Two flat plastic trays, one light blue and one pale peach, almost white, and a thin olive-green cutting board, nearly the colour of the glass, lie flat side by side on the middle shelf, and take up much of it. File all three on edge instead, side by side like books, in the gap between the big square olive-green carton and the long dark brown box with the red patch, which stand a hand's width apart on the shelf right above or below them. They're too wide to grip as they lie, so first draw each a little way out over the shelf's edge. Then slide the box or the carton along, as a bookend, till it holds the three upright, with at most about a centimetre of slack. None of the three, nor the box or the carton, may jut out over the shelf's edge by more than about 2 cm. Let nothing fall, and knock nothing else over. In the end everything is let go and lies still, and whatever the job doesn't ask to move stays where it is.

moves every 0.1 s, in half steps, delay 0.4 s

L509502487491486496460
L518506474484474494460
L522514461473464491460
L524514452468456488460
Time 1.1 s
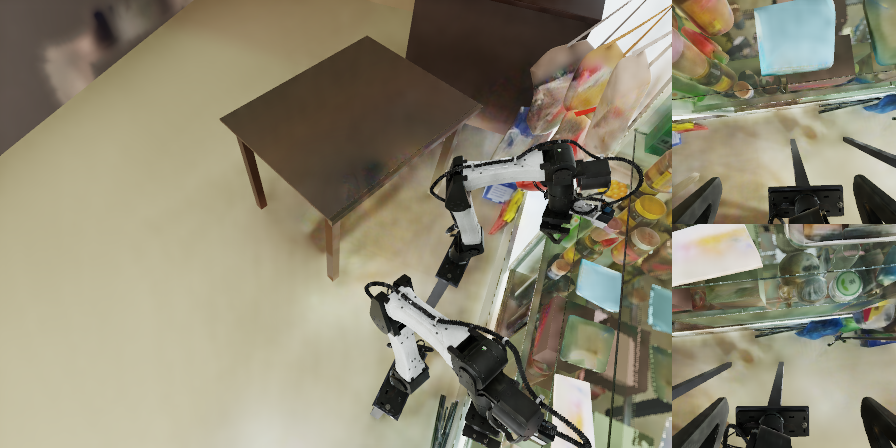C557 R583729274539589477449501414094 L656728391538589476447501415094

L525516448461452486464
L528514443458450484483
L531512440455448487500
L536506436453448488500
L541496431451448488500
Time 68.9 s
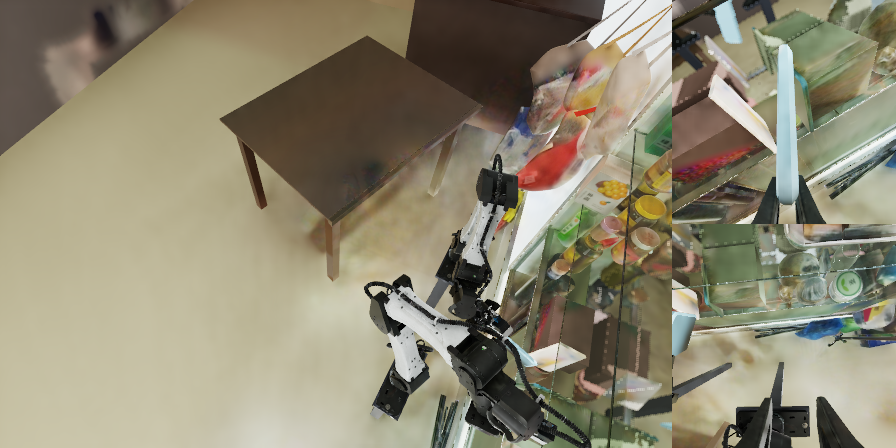C557 R584729274540589477449501414032 L623784333568545442427529438011

L509496502494490500490
L509494504494492500490
L509492504495492497490
L509492504495492497490
L507492504495492497490
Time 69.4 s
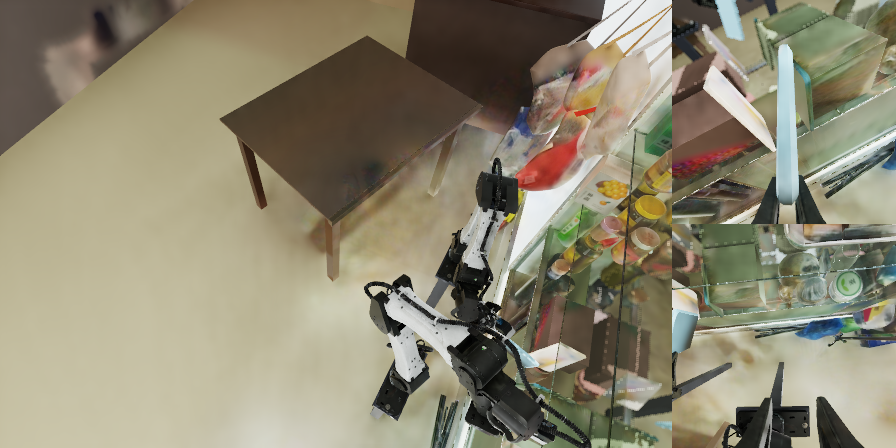C557 R584729274540589477449501414032 L624787333568546443428526435011

L507492504495492497490
L507492504497494497490
L507494504499494496490
L505494503
L503496503
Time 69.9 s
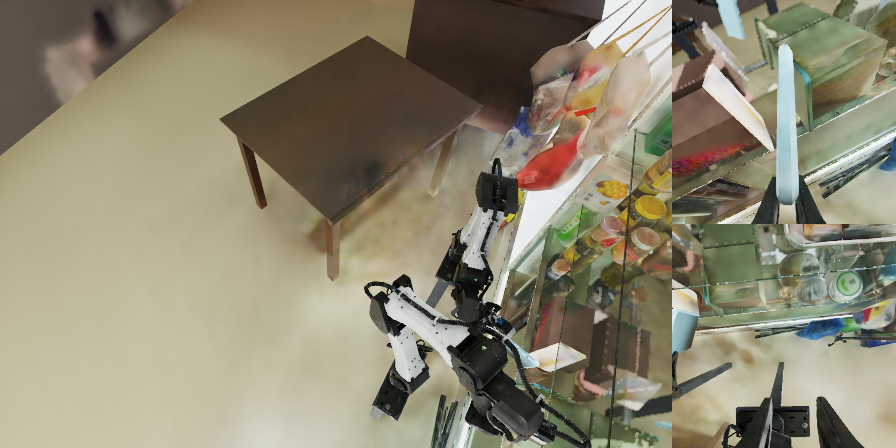C557 R584729274540589477449501414032 L624787333568546443429524434011

hold
hold
hold
hold
L499498496
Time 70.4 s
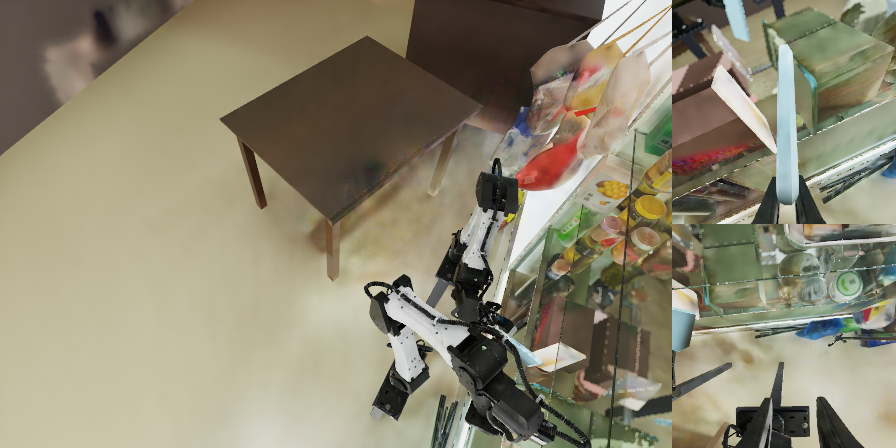C557 R584729274540589477449501414032 L625786333570544444431523432011

L498498494
L498496494
L499498496
hold
hold
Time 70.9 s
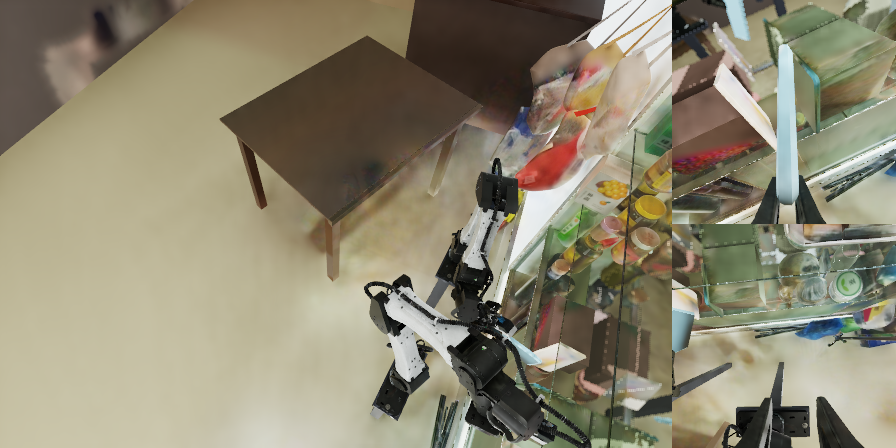C557 R584729274540589477449501414032 L625786334571544445431525432011

hold
L511510487491496511490
L522520473479488520490
L542534466471480531490
L550540457464476537490
L535522459467482530490
L535520459464482528490
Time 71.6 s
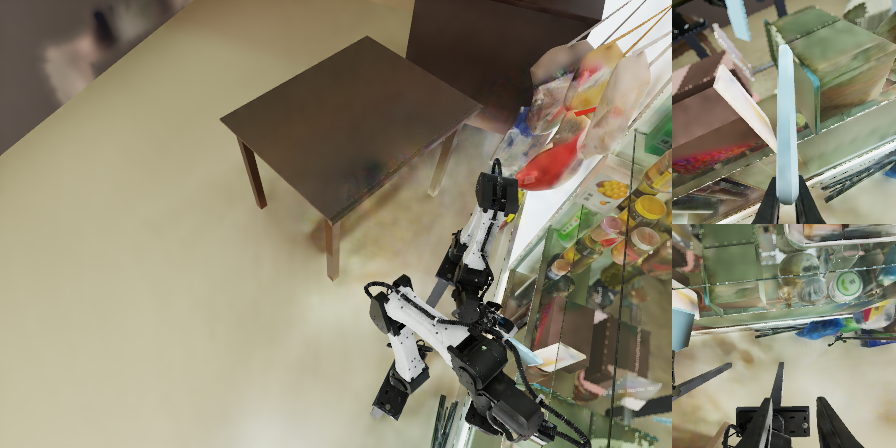C557 R584729274540589477449501414032 L627787333571545446432524430011

L541526462464480528490
L542530466468482525490
L548530470471484522490
L539522467472490518490
L538518465471492516490
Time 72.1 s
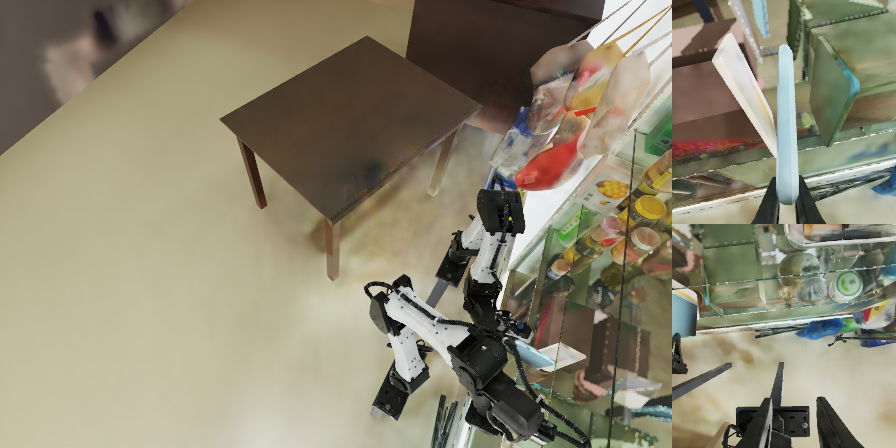C557 R584729274540589477449501414032 L637795330573550454443508418011

L530512467475494513490
L522508473478498510490
L516504477481500507490
L514504482485502506490
L512504484487502506490
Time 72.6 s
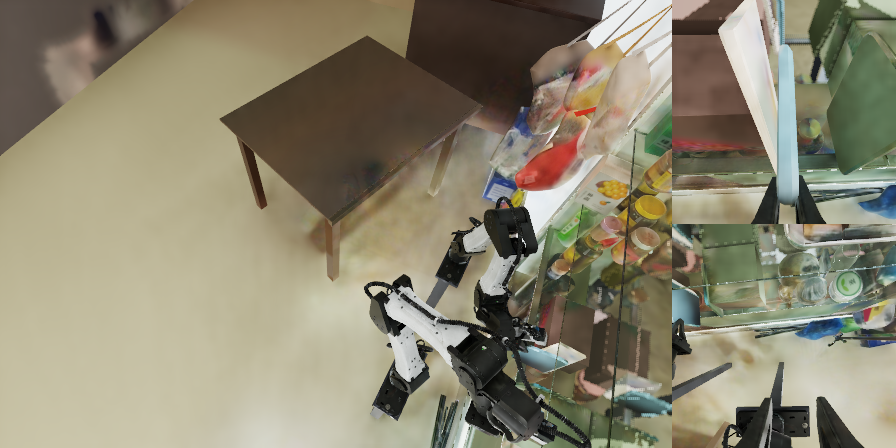C557 R584729274540589477449501414032 L647802329574554460454497411011

L510502485486502504490
L507504488488504503490
L506506492490504503490
L507508496493504504490
L503508497495506504490
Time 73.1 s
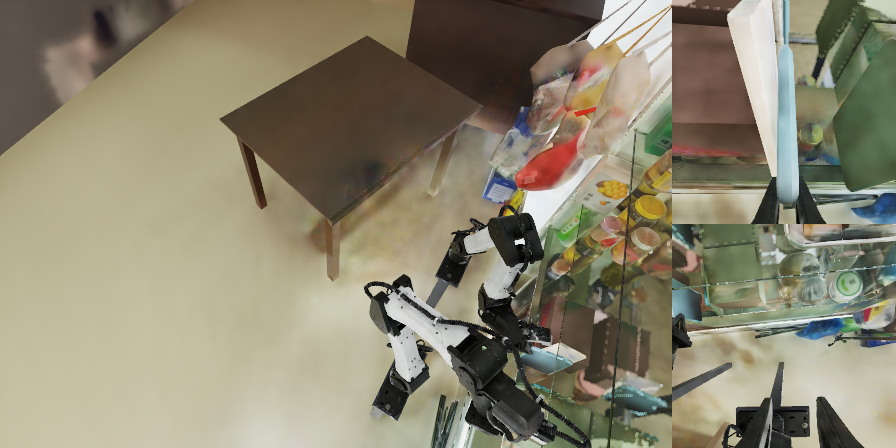C557 R584729274540589477449501414032 L652805328574554461458491410011

L499508498497506503490
L496508499499506502490
L496508501499506502490
L496508501499506502490
L496506501499506502490
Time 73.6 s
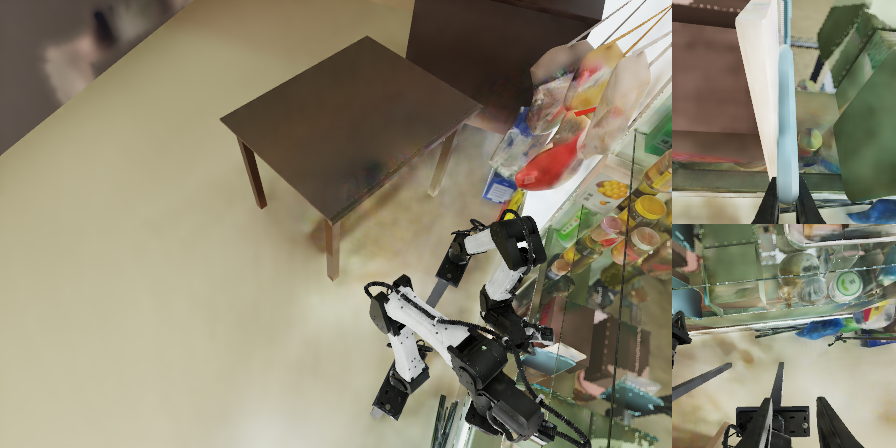C557 R584729274539589477449501414032 L654806328574553460459488409011

L494506502
L492506502
L494506502
L495506504
L497506503
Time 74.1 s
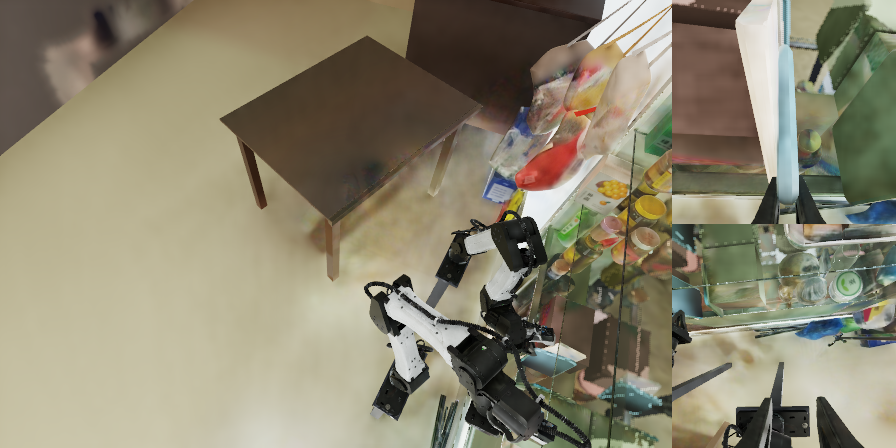C557 R584729274539589477449501414032 L654806327574553459459487410011

L497506503
L499506502
L499506502
L499506502
L499506502
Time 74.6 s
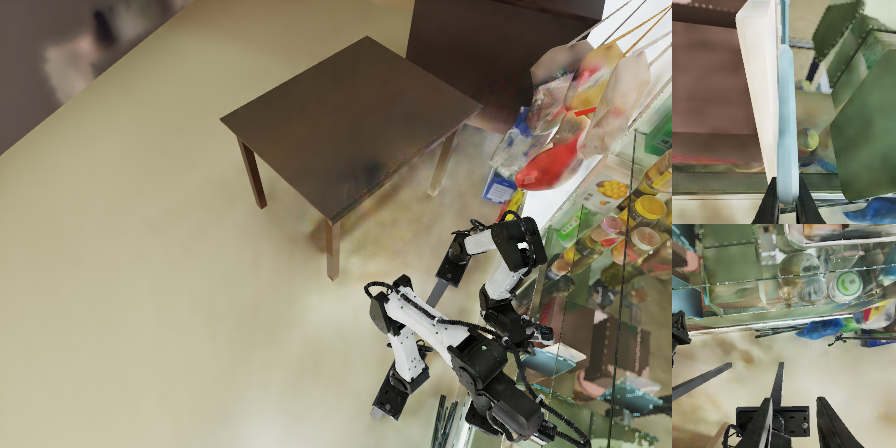C557 R584729274539589477449501414032 L653806327573553457458486411011

L499506502
L499504502
L499504502
L499504502
L499504502502500501522
L499504502502500501522
L499504502502500501517
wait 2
L502498501
L489498511499496498500
L477498523499492498500
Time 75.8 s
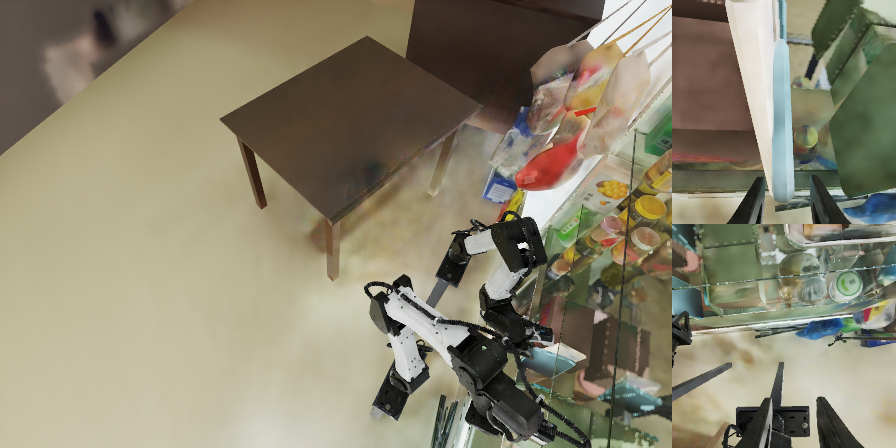C557 R584729274539589477449501414032 L653807327572554456457486411032

L459502524504504501500
L445500517507518504500
L477494531511526509500
L510488545512532513500
L518488535509528510500
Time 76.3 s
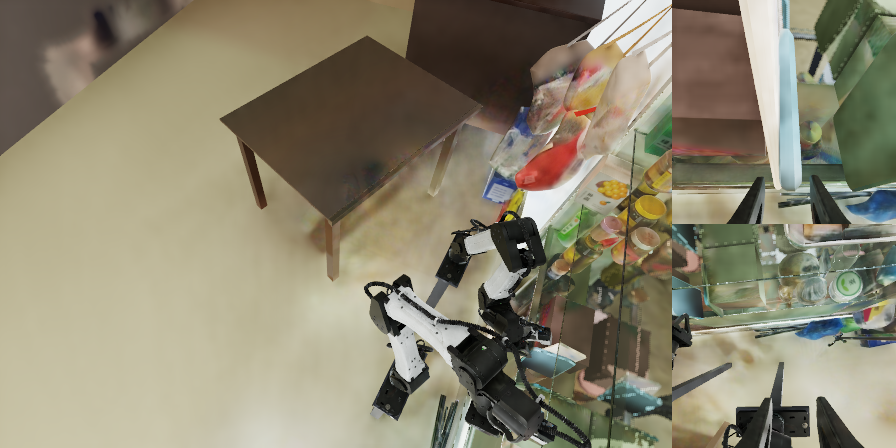C557 R584729274539589477449501414032 L651809329572556458457488411032

L526492534510528508500
L524492529510534508500
L539490543510534508500
L528486528505528505500
L515490525505532503500
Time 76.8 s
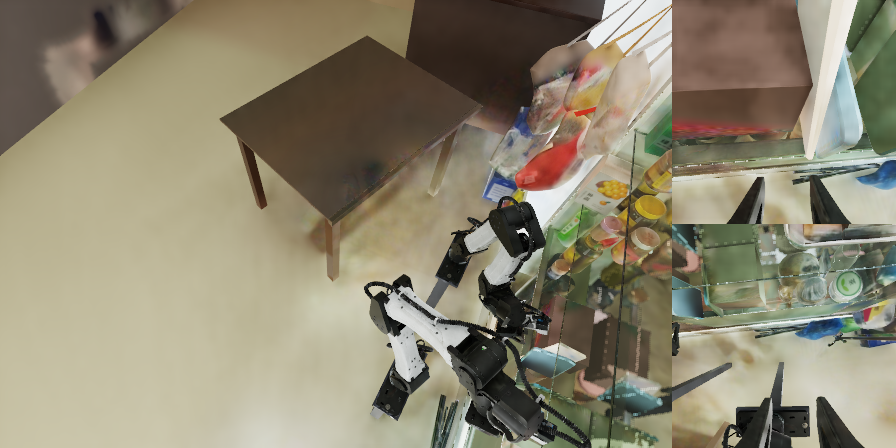C557 R584729274539589477449501414032 L651810340563564457449493414032

L511494534505534503500
L521492554505532503500
L516488535502528501500
L512486528500530500500
L513488534499530498500
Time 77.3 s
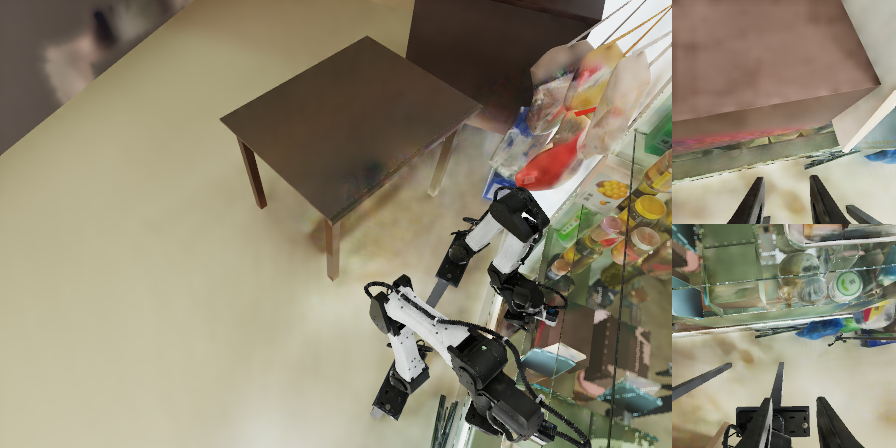C557 R584729274539589477449501414032 L658810350554571455441495420032

L527486553499526496500
L517484533498524494500
L514482527496528495500
L516478527496530493500
L527474538494524491500
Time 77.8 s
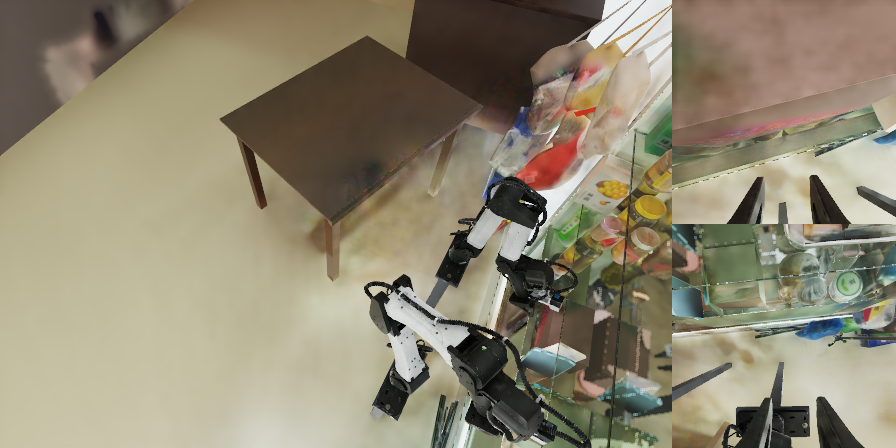C557 R584729274539589477449501414032 L665811364549575456436496423032

L531470529492524488500
L522470504492524488500
L518472499492522488500
L516474500493518489500
L522474506493512489500
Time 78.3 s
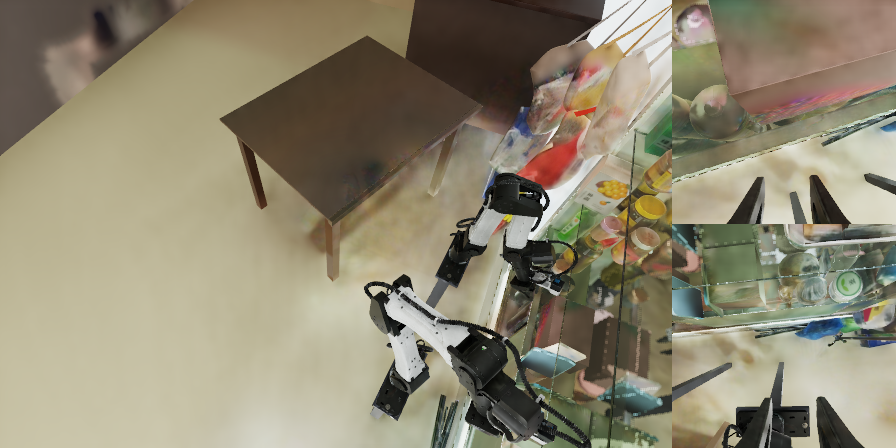C557 R584729274539589477449501414032 L669812377545577455433496426032

L522476504493510489500
L519478501493510489500
L518480499494510491500
L519480501494510491500
L519480501494510493500
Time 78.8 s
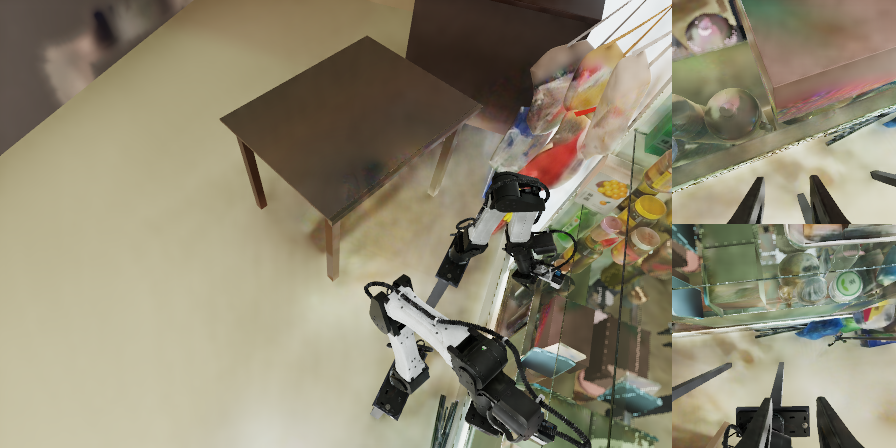C557 R584729274539589477449501414032 L671811381545575452429497429032

L516482498494510493500
L512484492495510495500
L509484489495508495500
L509484487495508495500
L511484489495506495500
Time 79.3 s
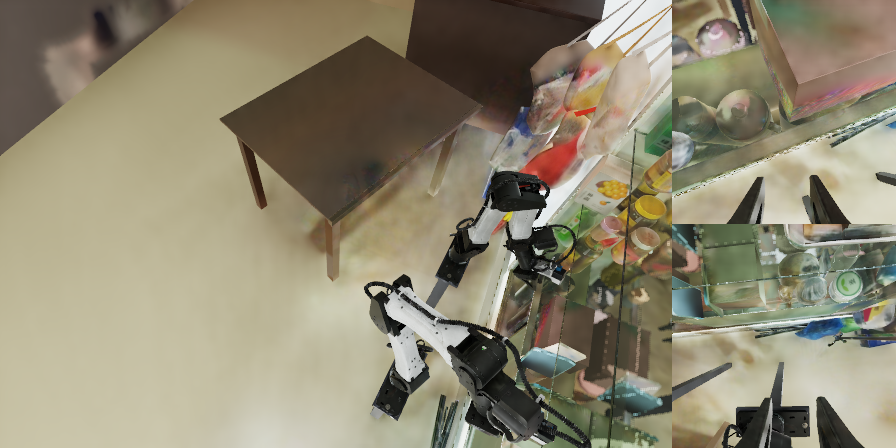C557 R584729274539589477449501414032 L673810384546574451429498430032

L511484489494506493500
L512484491495506495500
L506488492495504495500
L505492496
hold
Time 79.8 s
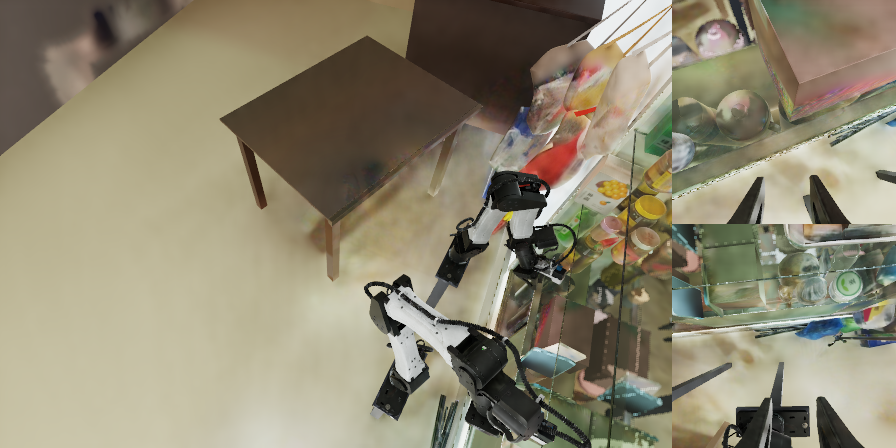C557 R584729274539589477449501414032 L673810384545574450427498431032

hold
hold
hold
L523492492495498491468
L545484482489498482468
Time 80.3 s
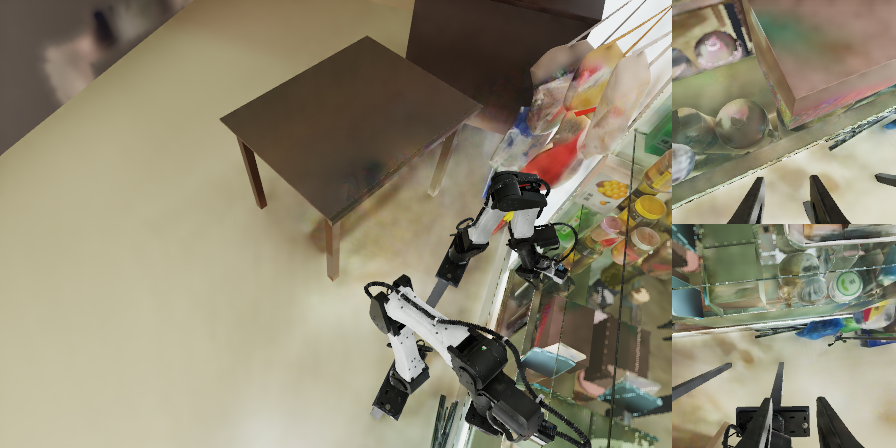C557 R584729274539589477449501414032 L674808383545572447426497433032

L562482470483498476488
L573478463476496473500
L583472454473498470500
L589466453470498467500
L586472451471498469500
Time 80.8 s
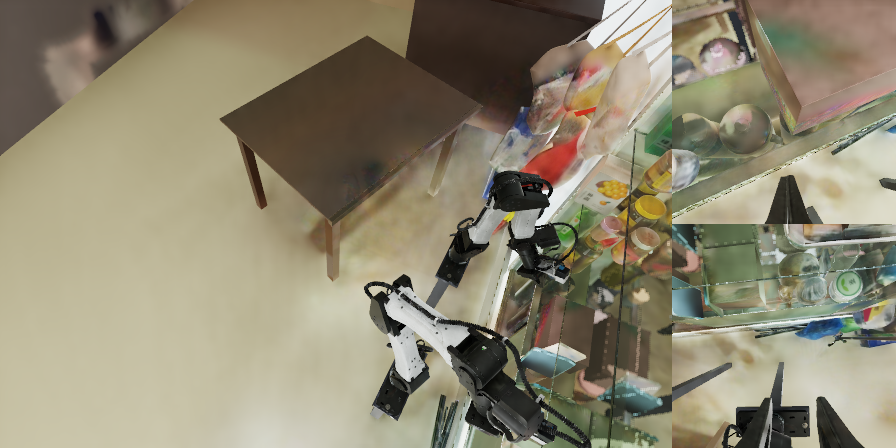C557 R584729274539589477449501414032 L676808383548569446426499433000

L580480451469498471500
L563484450475498478500
L549482451481498482500
L530474450488496485500
L518476453491492488500
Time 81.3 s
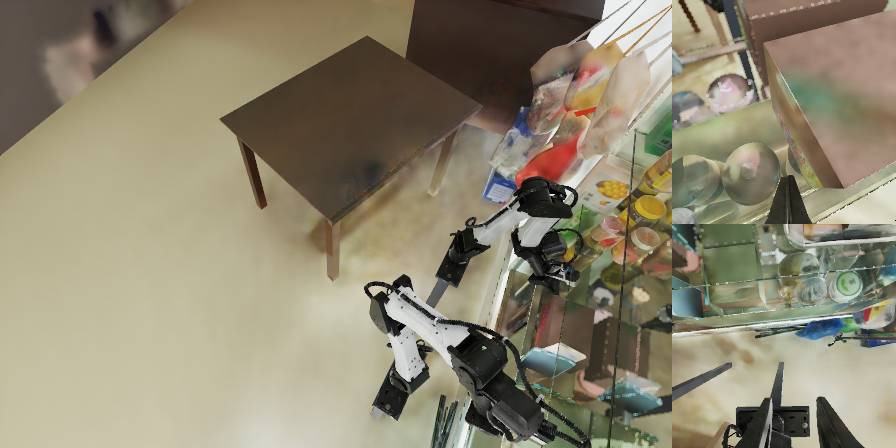C557 R584729274539589477449501414032 L687809377555557439426499433000

L503486451494488493500
L493492446495490497500
L482498441496490499500
L475502440496490501500
L473504445497492503500
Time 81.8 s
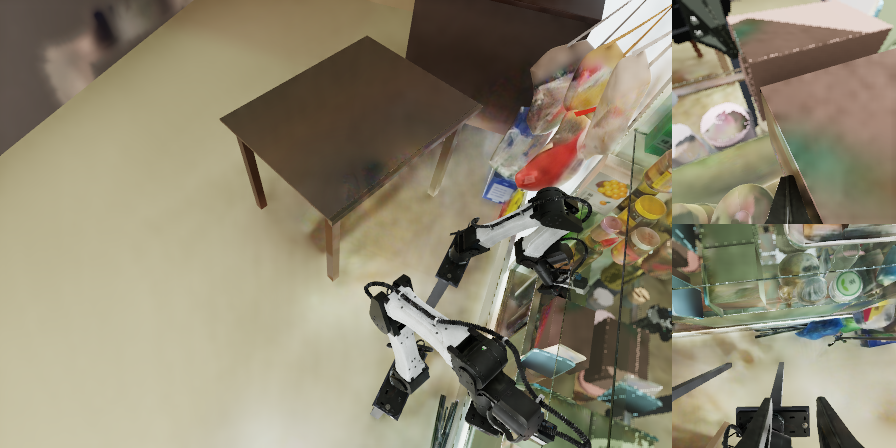C557 R584729274539589477449501414032 L694808367559545433425499434000

L475504453499492502500
L481504468499492502500
L483504476499492502500
L485504481497492503500
L485504481497494503500
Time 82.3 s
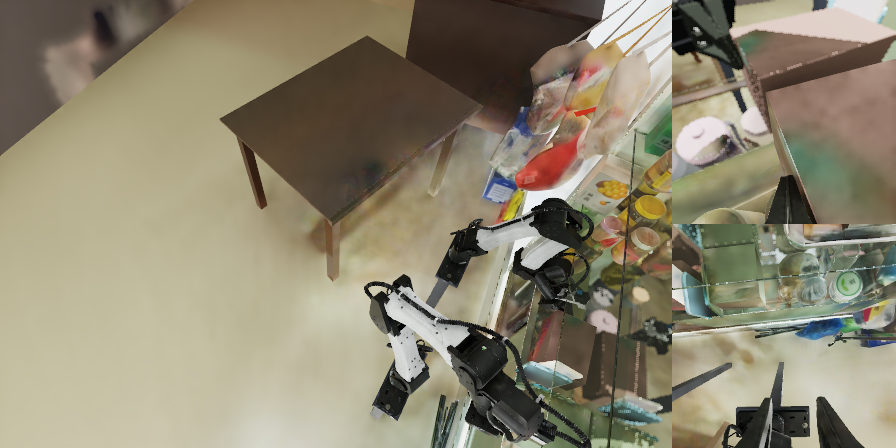C557 R584729274539589477449501414032 L691807354560544433425500434000

L483506482497496503500
L483506482
L483506482
L483506482
L483506484
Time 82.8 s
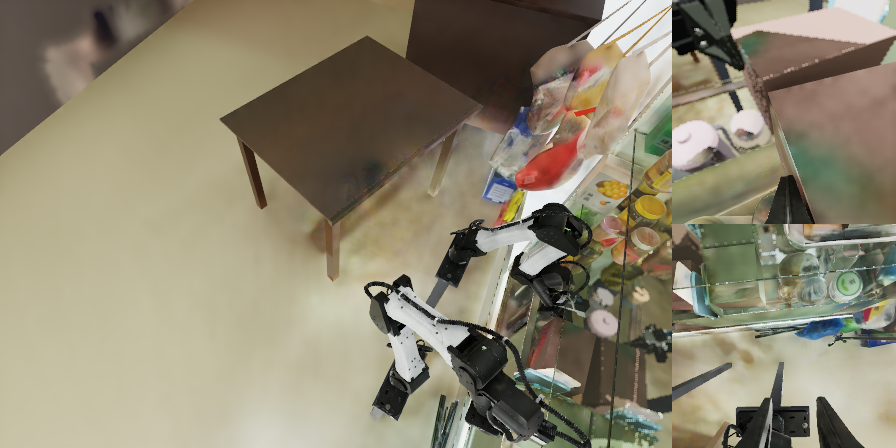C557 R584729274539589477449501414032 L689807349560544433426500433000

L486506487
L490506492
L491506496
L491506496
L491506496
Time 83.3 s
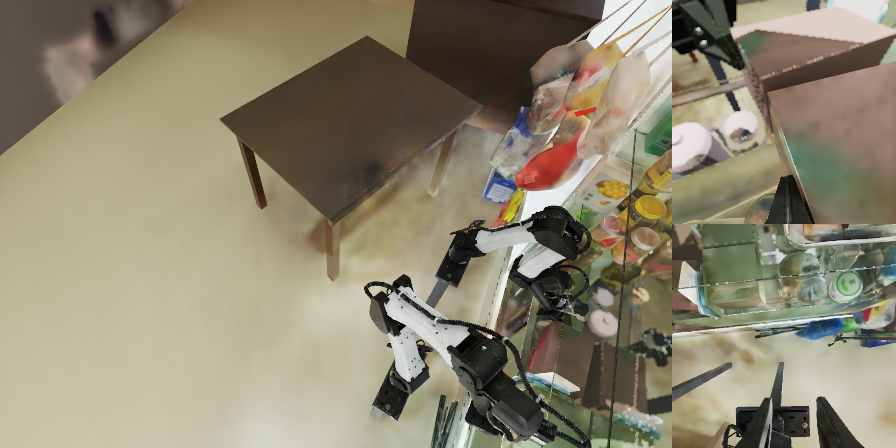C557 R584729274539589477449501414032 L688807346560544433426500433000

L491504496
L491504498
L494504500
L494504500
hold
hold
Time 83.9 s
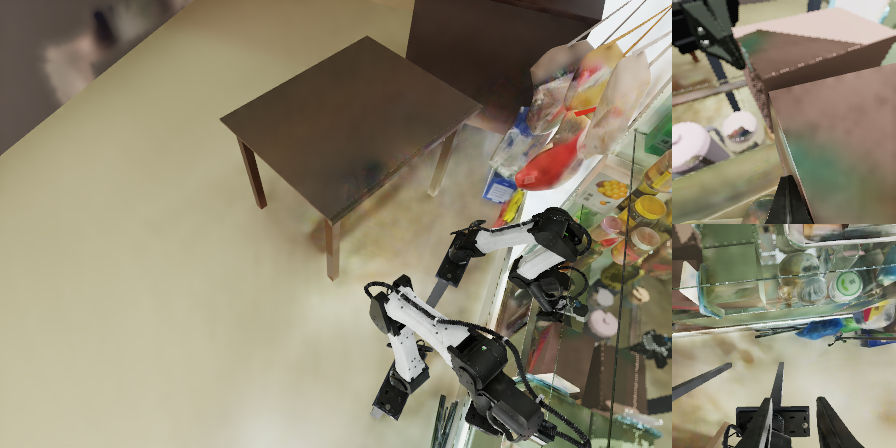C557 R584729274539589477449501414032 L687807346561544434426500432000

hold
hold
hold
L492510515505502505500
L486520531511502511500
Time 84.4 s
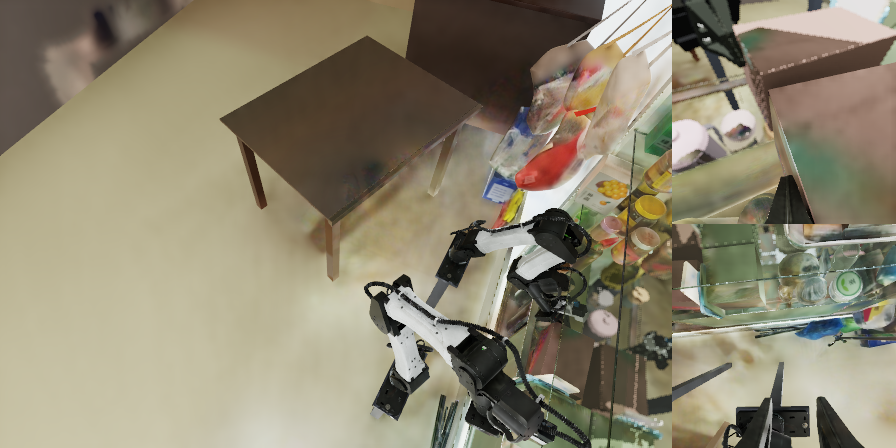C557 R584729274539589477449501414032 L687808346561544434427499432000

L462524544520502519500
L445520548525502524500
L436498553527500522500
L438490552526500518500
L440498554526500518500
L454508546523498515500
L460512542522498513500
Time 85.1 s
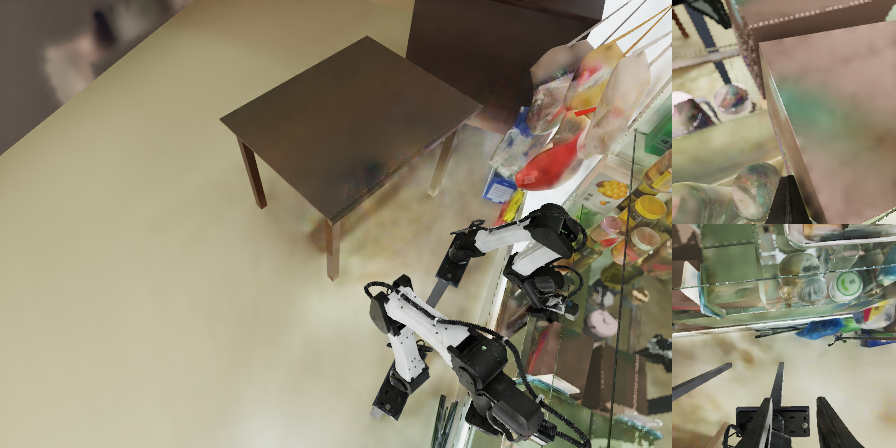C557 R584729274539589477449501414032 L679811351555555437426496432000

L465510539519498509500
L470502533518498505500
L477498529516498504500
L482498526513500503500
L487500527513498503500
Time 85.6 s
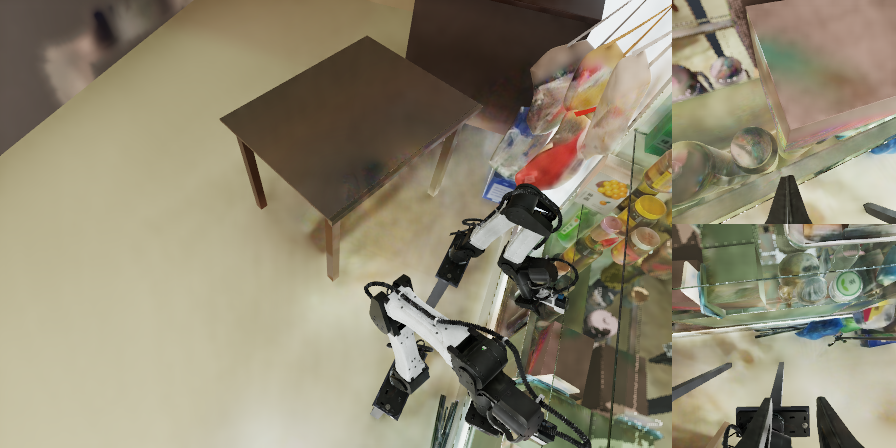C557 R584729274539589477449501414032 L669809357549564441426495433000

L485502527513498503500
L487500527513498501500
L488498524513498501500
L493500519510500499500
L498500515510500499500
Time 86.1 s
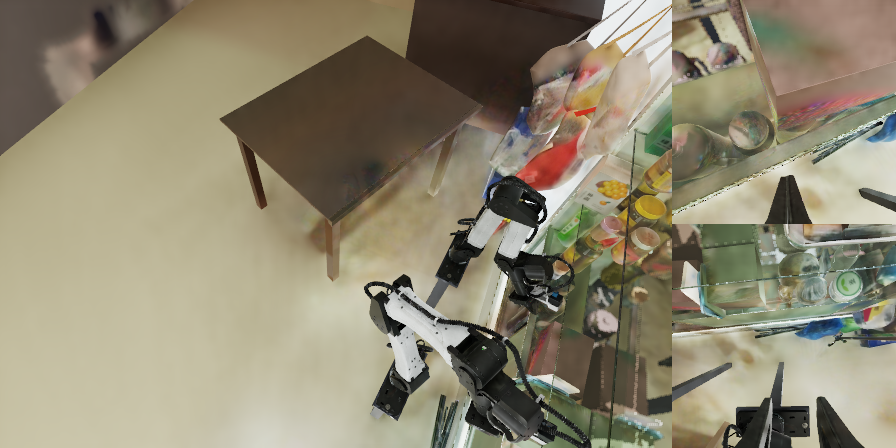C557 R584729274539589477449501414032 L663808360546569444426495433000

L500502515508498498500
L502500514508498498500
L506496513507498496500
L507494511505498496500
L506494509505498496500
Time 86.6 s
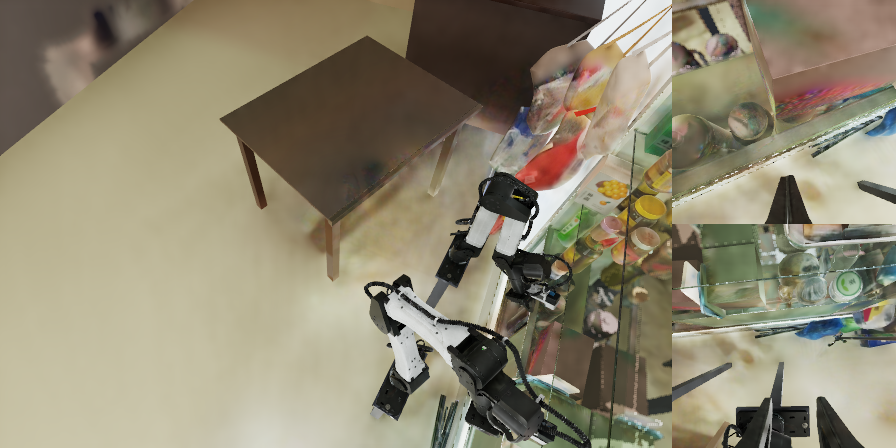C557 R584729274539589477449501414032 L661808362545571446426496433000

L506498507
L505500505
L505498503
L506496498
L506496498
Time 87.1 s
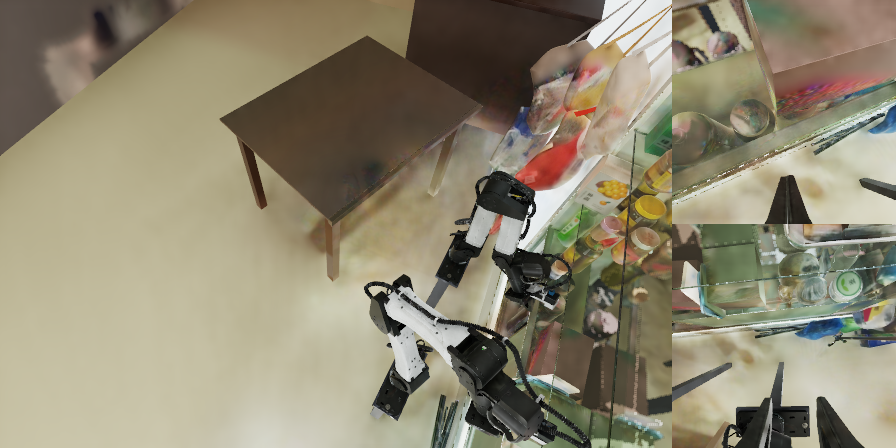C557 R584729274539589477449501414032 L660808363545572447426497433000

L507494496
L505494496
L505494496
L505494496
L505496496
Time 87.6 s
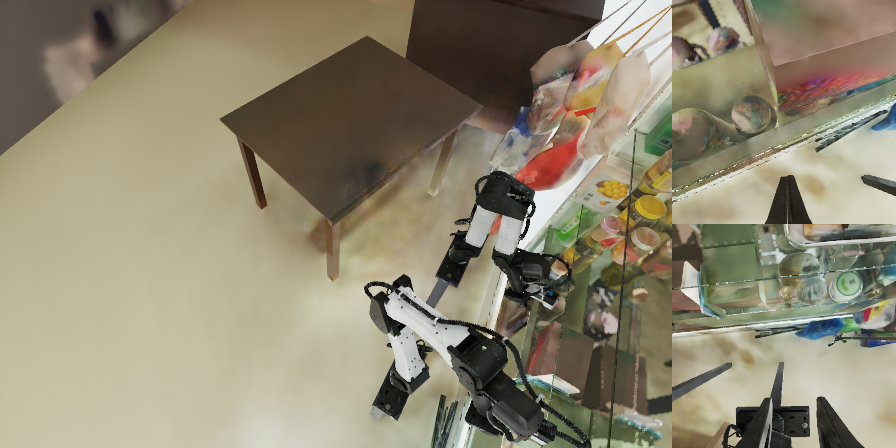C557 R584729274539589477449501414032 L660809363545573449426498433000

L506496498
L504498499
hold
hold
hold
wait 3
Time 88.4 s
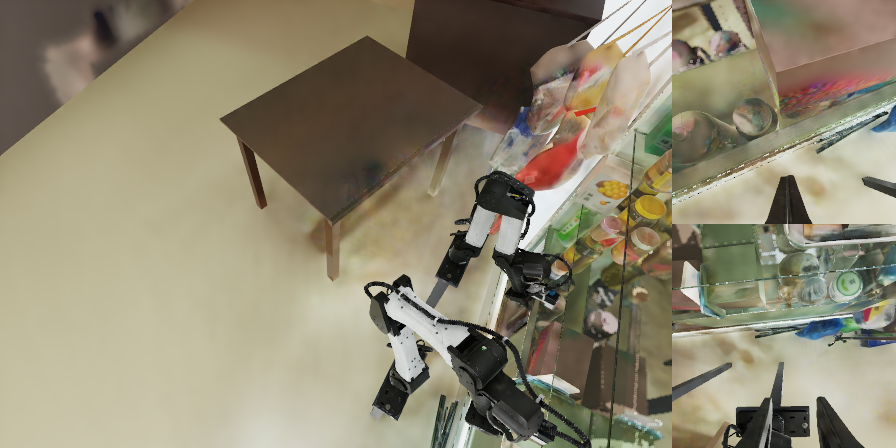C557 R584729274539589477449501414032 L661808363546573448426499433000

hold
hold
hold
hold
hold
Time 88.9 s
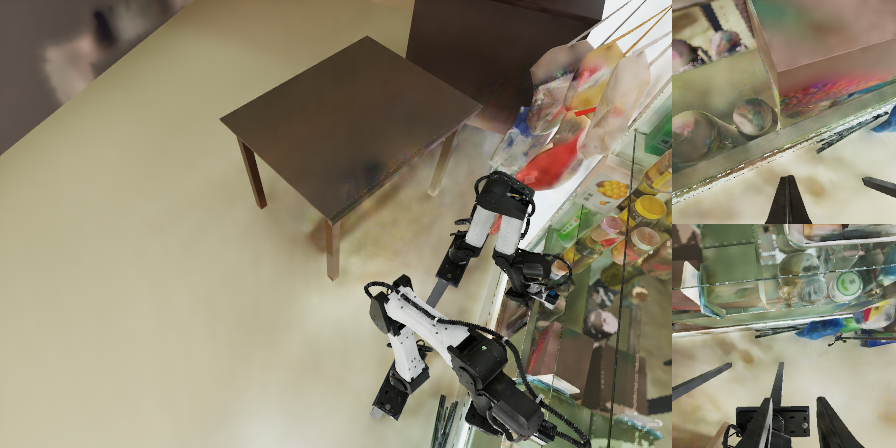C557 R584729274539589477449501414032 L661808363546573448426499433000

hold
hold
hold
hold
hold
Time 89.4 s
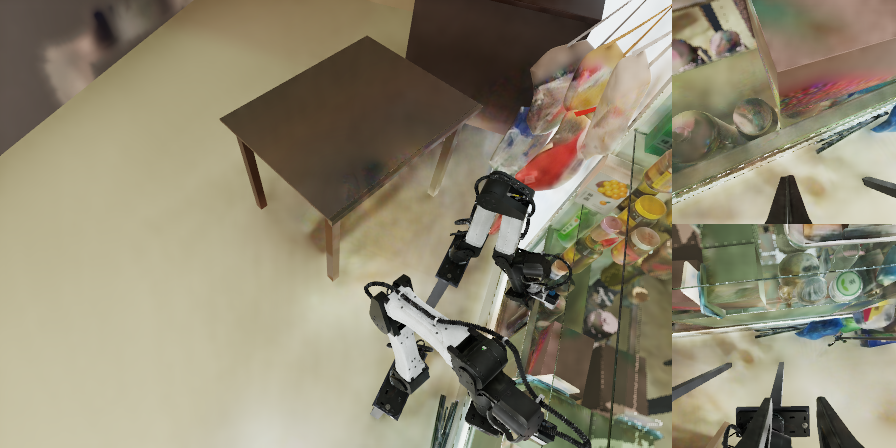C557 R584729274539589477449501414032 L661808363546573448426499433000

done
